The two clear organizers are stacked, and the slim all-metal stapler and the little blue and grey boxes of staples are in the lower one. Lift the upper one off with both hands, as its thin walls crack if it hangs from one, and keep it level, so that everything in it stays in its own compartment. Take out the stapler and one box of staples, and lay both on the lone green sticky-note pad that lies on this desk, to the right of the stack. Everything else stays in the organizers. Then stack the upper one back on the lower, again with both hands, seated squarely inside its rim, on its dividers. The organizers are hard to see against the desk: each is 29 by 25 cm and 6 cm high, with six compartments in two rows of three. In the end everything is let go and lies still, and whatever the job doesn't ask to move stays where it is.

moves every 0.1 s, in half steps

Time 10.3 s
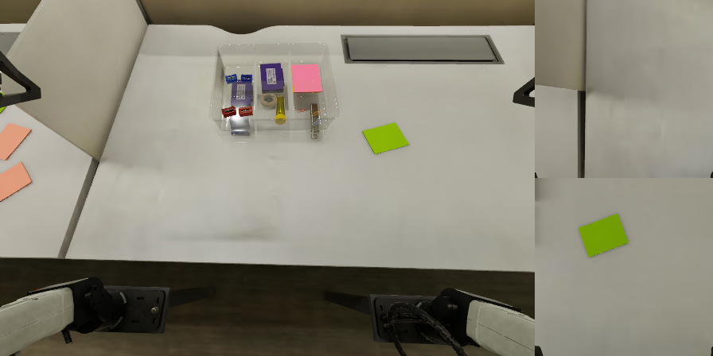C566 R593559305502586550600500496094 L413558310500587548600501497094

R486510517 L516510512
R470518534501500502500 L532518522501500498500
R457530552499500504491 L546530534501498496491
R456534563501502504491 L552532541503496495491
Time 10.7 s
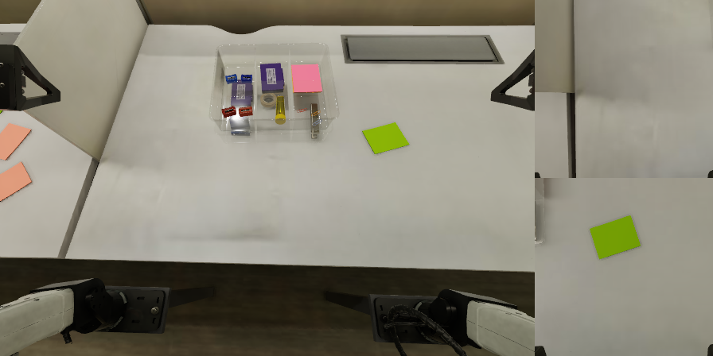C566 R587562309499587549600501500088 L418562312503588547600500494089

R458536569501506504490 L550530548505492494489
R457532571504506505494 L549530552505490494494
R457530573506508505492 L550530554505490494491
R457530571506508505495 L550530554505490494494
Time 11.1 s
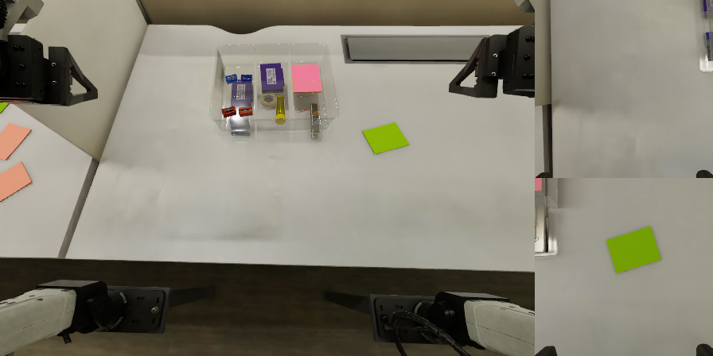C566 R579568319496587548600504501077 L428567318505588547600498494077

R457532571506508505492 L551532553505490494492
R455532572506508505494 L551532553505490494494
R455532572504506505492 L551532553505490494492
R453534573503506503495 L551532553507490494494
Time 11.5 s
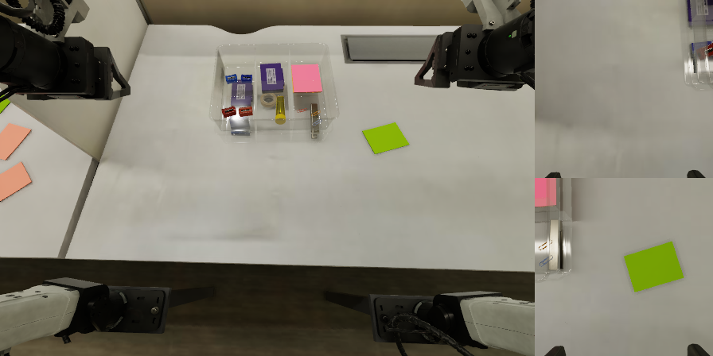C566 R571574328494588548600506501067 L437573324507588546600495494067

R453530573506506505492 L553532551507490494492
R453522574507506504494 L555532550505490494494
R452512577510506505492 L555532552505490494491
R451508581512506505495 L555532552505492494494
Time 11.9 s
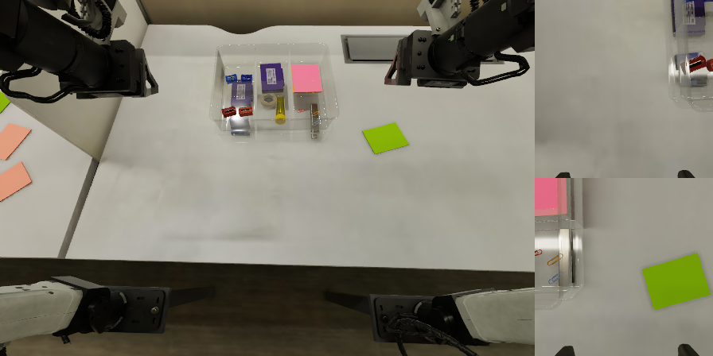C566 R562582337493589545600508501057 L446579330508588546600493496057

R449508582512504505492 L553530553507492494492
R449512580510504505494 L555528552507492494494
R449512580510504505492 L558526554507492494491
R448514578510504505495 L558526556506492492494
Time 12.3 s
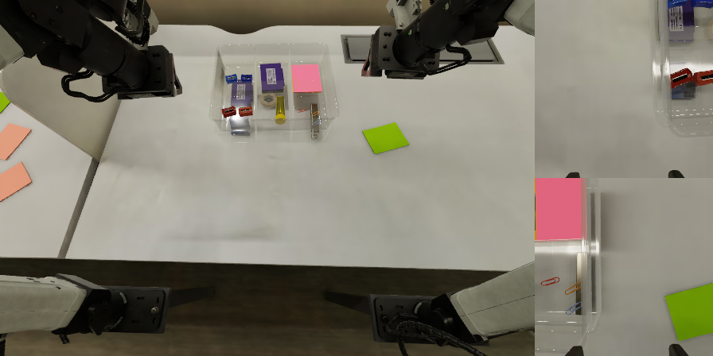C566 R554587348490588546599510502047 L454586336509589545600491497047

R448516576510504505492 L559520558508492491492
R450516576508504506494 L558514560512492490495
R465506556507504504500 L543500548512494492500
R472510552507504504500 L536504544511494495500
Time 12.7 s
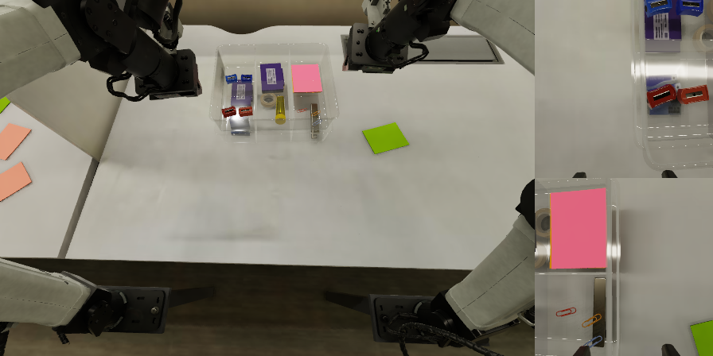C566 R547592356488588547599512503040 L461592341511589545599488498041

R476512545507504502500 L530506543511494495500
R475514549507504504500 L530510545510494497500
R479512540507504502500 L526508538508496498500
R485512534507504502500 L520506534508496498495
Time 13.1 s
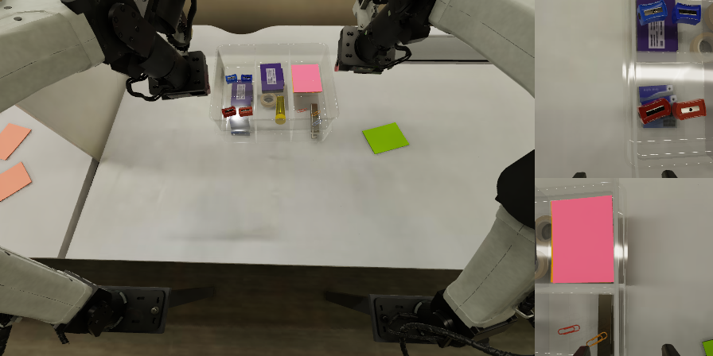C566 R545596360488588547599512502040 L464595345511588545599488499040

R486506531507504502500 L517502530510496497495
R489506533507504502500 L515502531510496497500
R488508531506502500500 L514508527508498498500
R490508528506502500500 L514512525
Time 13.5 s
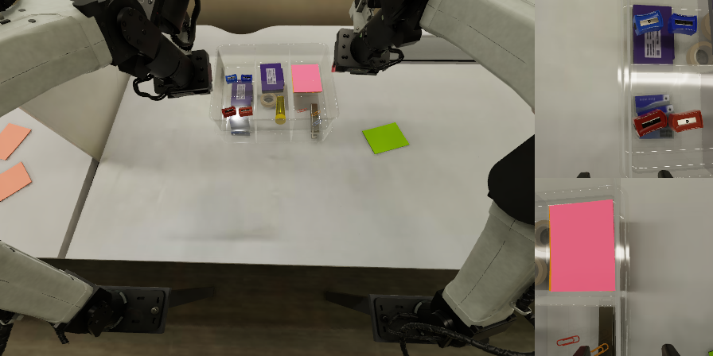C566 R544599363488587547599513502040 L465596348512587548599486499037

R489506526506502500500 L513514523
R490506528506502500500 L511516522
R489504526506502500500 L510514518
R490500524506502500500 L508508514
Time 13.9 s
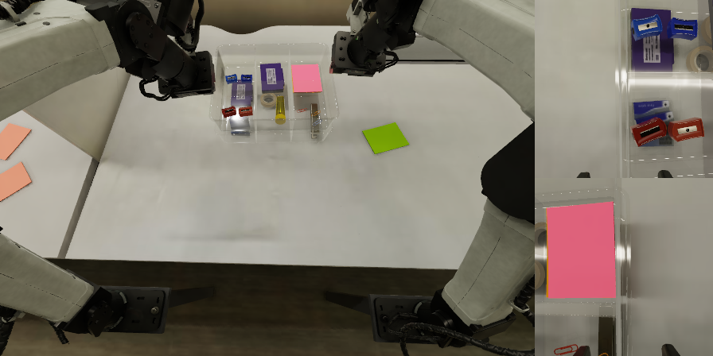C566 R543601364488587547599513502040 L466598350512587548599486499037

R491494519506502500500 L508506512
R493492519506502500500 L507504510
R493492517506502500500 L507504508
R496494514 L507504508
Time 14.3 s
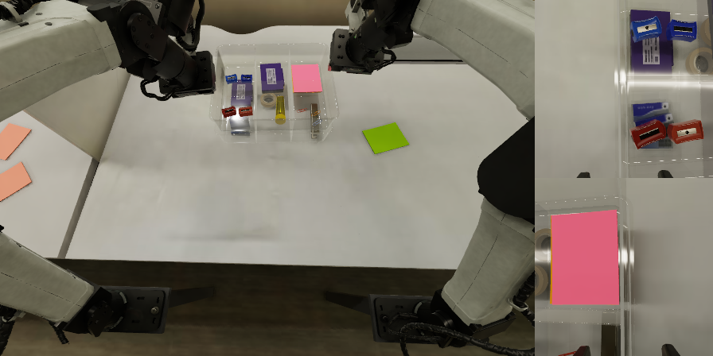C566 R543600366488586549599513502040 L466599350513587548599486499037

R498498507 L504504507
R499500504 L504500507
L502496506
L501496504
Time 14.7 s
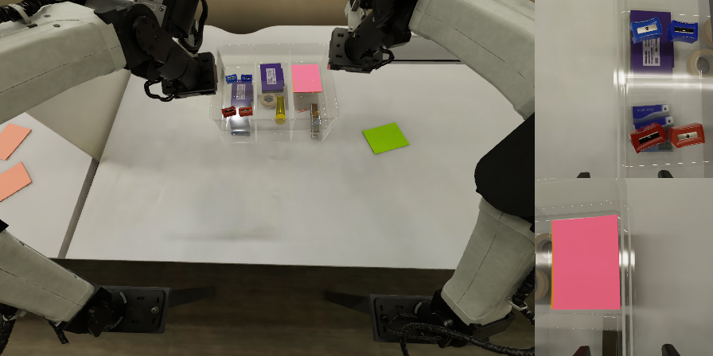C566 R542600366488586550599513502040 L467599351512587549599486500037

L501494502
L501494502
L501496502
L501496502
L501496502
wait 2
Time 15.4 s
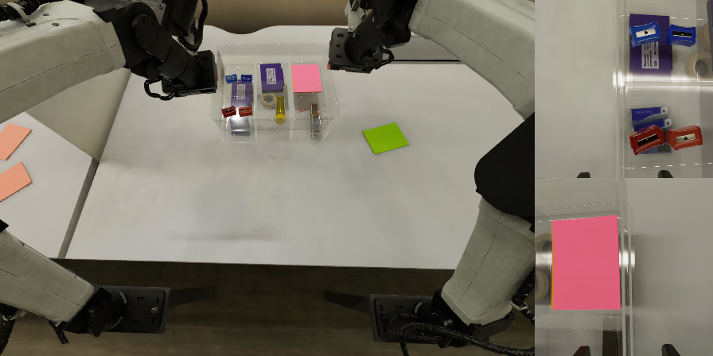C566 R542600366488586550599513502040 L467599351512586549599486500037

hold
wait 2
R496516514 L503518511
R494532529 L506532525
R492546536500500500490 L508546535498498501494
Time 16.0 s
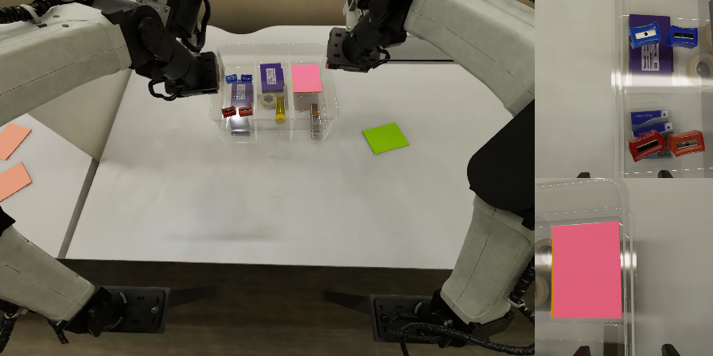C566 R542602369488586550599513502038 L468602353512587549599487500036

R493552533498500501490 L506548534500498500494
R495542526500500500495 L503536530
R495524525 L501522525
R497514520504500501494 L499518523504498499493
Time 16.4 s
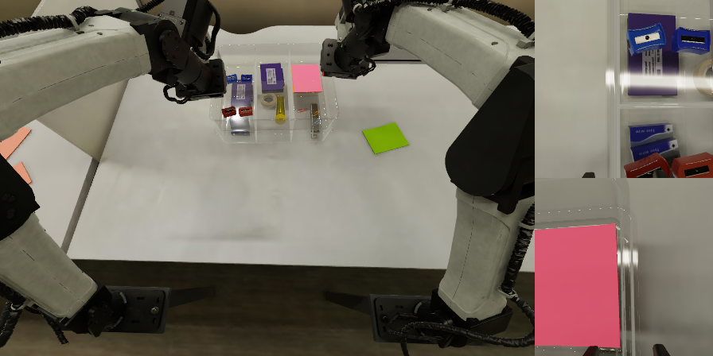C566 R541610373488587549599512501030 L469608356512587548599487500030

R497510518504498501494 L497520520502498499493
R498514515 L497520518502498499495
R498518513 L498516515
R500518513 L496514516
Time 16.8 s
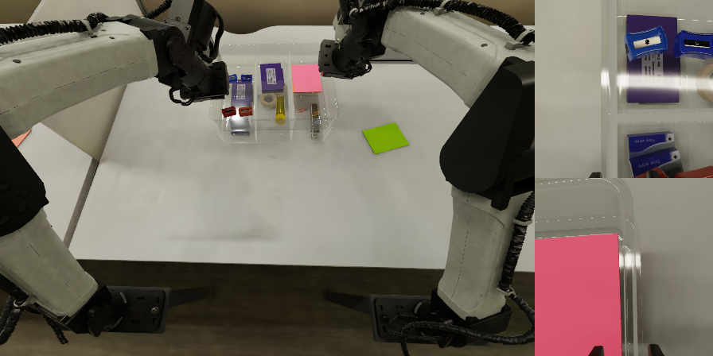C566 R540612375488586550599513502025 L470611358512587549599487500025

R500518513 L496516516
R499512511 L496516514
R500508508 L497512509
R501504504 L494504508
